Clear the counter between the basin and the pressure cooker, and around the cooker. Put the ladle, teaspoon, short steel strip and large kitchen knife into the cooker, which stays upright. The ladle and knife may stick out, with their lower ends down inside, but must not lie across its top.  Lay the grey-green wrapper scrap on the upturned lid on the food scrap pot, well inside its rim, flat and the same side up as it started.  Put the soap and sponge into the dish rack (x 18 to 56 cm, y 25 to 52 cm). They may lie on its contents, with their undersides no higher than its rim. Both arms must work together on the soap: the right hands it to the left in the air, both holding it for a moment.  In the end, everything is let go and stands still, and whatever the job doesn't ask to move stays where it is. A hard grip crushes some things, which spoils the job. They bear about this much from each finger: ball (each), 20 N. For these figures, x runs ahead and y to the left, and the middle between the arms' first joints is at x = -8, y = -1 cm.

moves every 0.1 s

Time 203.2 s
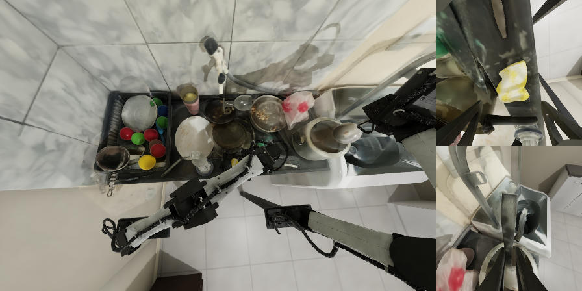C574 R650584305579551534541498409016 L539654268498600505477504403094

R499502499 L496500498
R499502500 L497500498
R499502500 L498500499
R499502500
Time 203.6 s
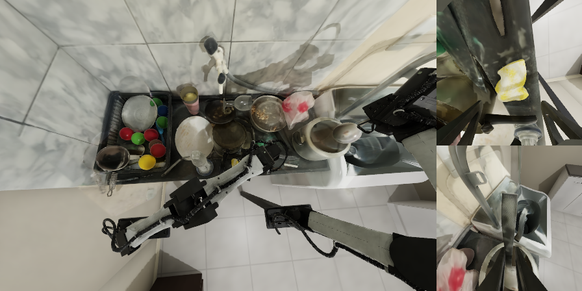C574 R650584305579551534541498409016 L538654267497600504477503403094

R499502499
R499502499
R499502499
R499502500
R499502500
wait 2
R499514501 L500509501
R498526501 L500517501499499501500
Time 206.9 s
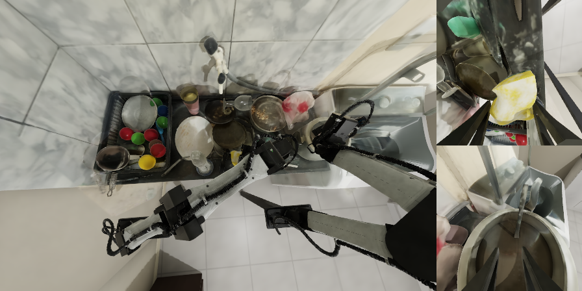C574 R633620301575550543550499413037 L533631273493598521476519405067

R421491481492482503512 L452420550515500496490
R419503482489478503508 L445435561512499497490
R421514484488473504512 L440448563508499497490
R422520488488471504509 L442453561507500496490
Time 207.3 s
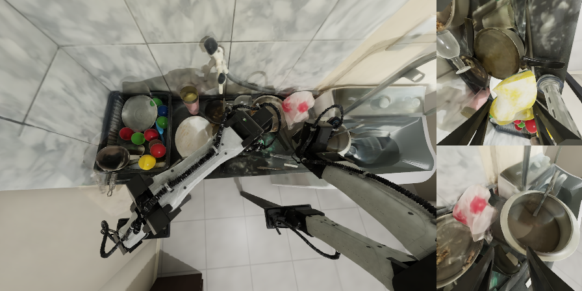C574 R607620299560555557571495430053 L514621292491596525481523405067

R426532493488467507514 L442458553506502495490
R427542497488464508509 L443461548505503494490
R432551500489463510505 L442465543505503493490
R432556506491461511500 L443468541505503492490
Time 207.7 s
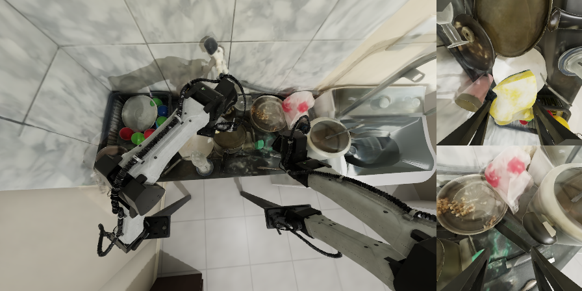C574 R587635296536567565591492458064 L491621308489597522484520403067

R437551509493464512500 L442472538506503491490
R440541511496466513500 L442474538507503491490
R449525513500472512500 L442475537508504491490
R456517512502476511500 L442474538510504491490
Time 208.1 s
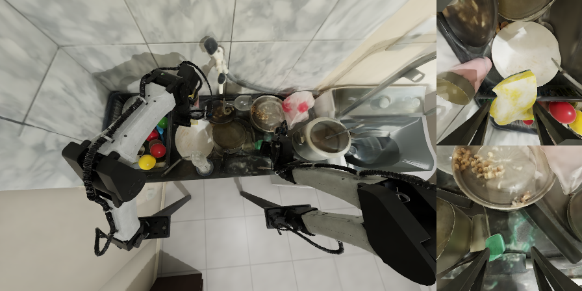C574 R574651297512575565599497485064 L467625319491598518488517402067

R468507509502483508500 L442477537510504492490
R476500506502488506500 L441480536511504493490
R483496504502492504500 L441484536511504493490
R486497502501494504500 L440490536511504494490
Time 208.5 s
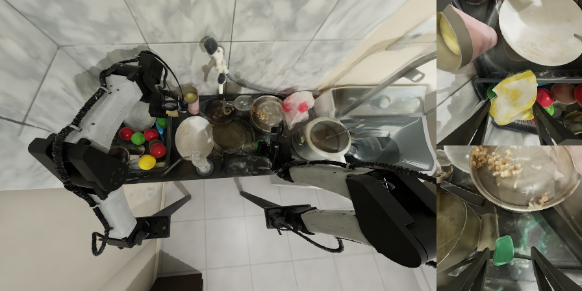C574 R570652299504574567600501493064 L442625329495597522491521403067

R488498500500495503500 L440497536510504494490
R489499500500496503500 L439502538511504495490
R491499500500497502500 L439503539512504495490
R494499500 L438500539514504496490
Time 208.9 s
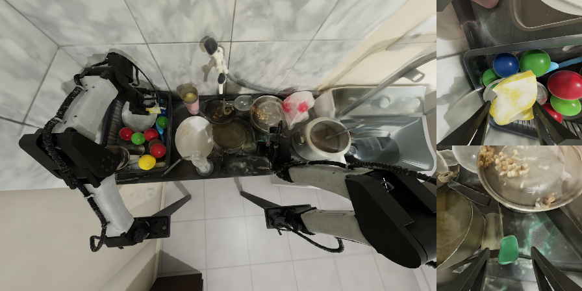C574 R568652299500575567600503497064 L418633336498597524494524403067

R497498500 L443495538515504496490
R499498501 L447493536516504497490
L462490531515505497490
L473488526513505498490
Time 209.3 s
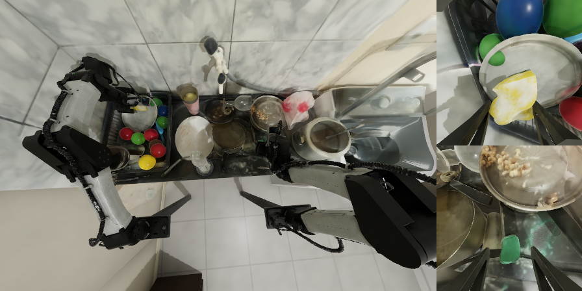C574 R567652299499575567600503497064 L398639343499595531496531405066

L490483521511505498490
L501479518510504499490
L508477515509504499490
L508476515508503499490
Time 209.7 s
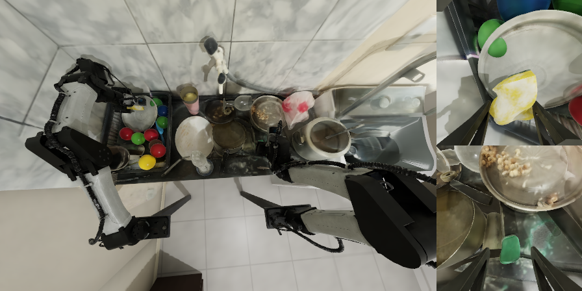C574 R567652299499575567600503497064 L395640344500594534495534406066

L508477514508503499490
L508477513508502499490
L508482509506502499490
L506483507505502500490
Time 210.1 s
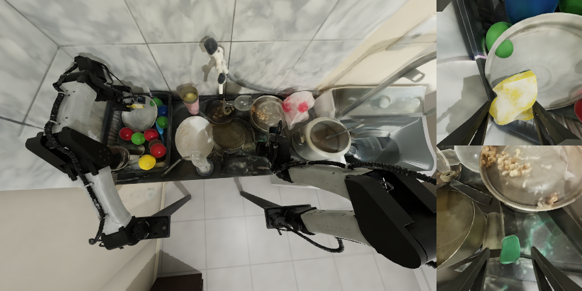C574 R567652299499575567600503497064 L395638346502593537494537407066

L505484505504501500490
L503485504503501500490
L501485503
L499485502
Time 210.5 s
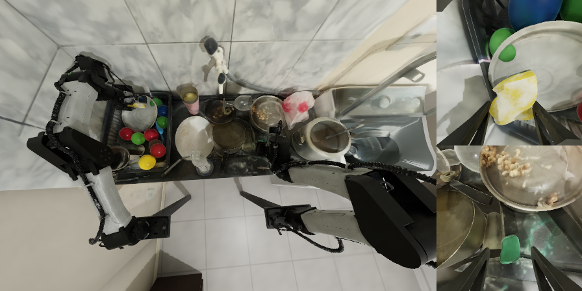C574 R567652299499575567600503497064 L397637347503592538493538408066

L498487501
L498489501
L499492500
L499496499
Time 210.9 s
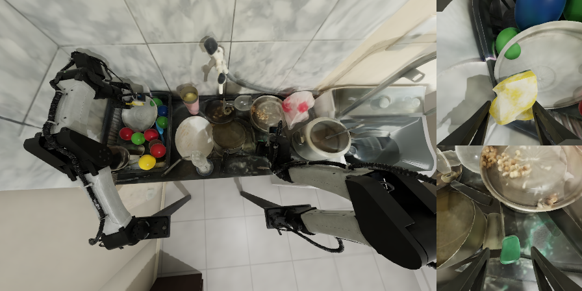C574 R567652299499574567600503497064 L397634348502591541493541409066

L499500498
L500503497
L499504497
L500506496
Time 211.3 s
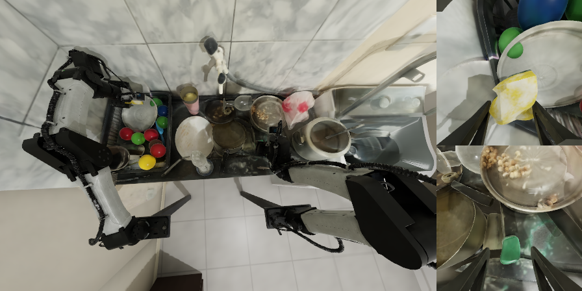C574 R567652299499574567600503497064 L396633348502591542493542409066

L500506497
L500506497
L500506497
L499505498
L499505498
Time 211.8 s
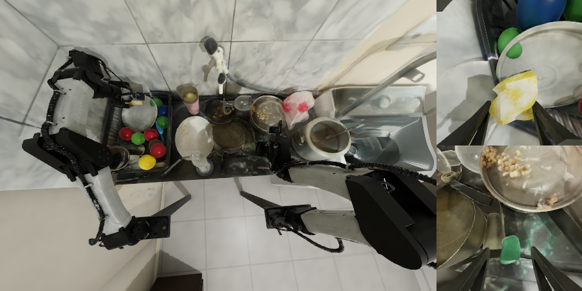C574 R567652299499575567600503497064 L397633348502591541493541409066

R499509500498500499500 L499518498
R499517500495501499500 L499531498
R499527499493501498500 L499541498499499501490
R501538496489502497500 L497537504502499502490
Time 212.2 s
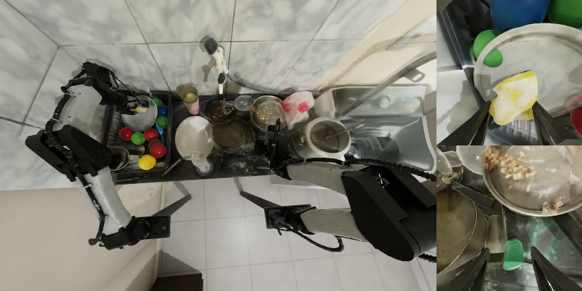C574 R566654301499575566600503498064 L398645343504594533494533406066

R503541492488502497500 L495522512507499503490
R503537492489503497500 L494515515508499503490
R504527493492503498500 L494509513507499503490
R504520492494503498500 L495502512506499503490
